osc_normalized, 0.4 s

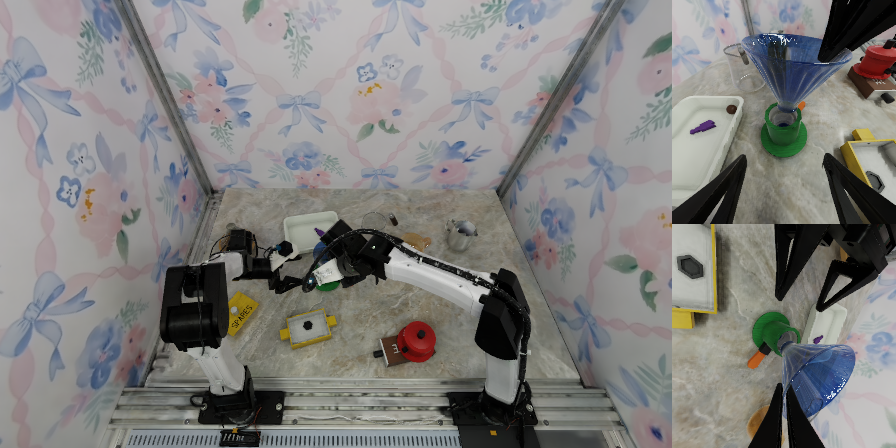R 313 75 153, 43 28 -86, 76 40 51, 5. L 340 187 91, 22 -88 -41, -97 -24 -1, 79. Camera -120 83 879, 63 0 -78, 0 -100 1

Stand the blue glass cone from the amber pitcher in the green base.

[0.000, 0.002, 0.001, 0.003, -0.003, 0.007, 1.00, -0.003, 0.000, 0.002, 0.000, 0.000, 0.000, -0.74]
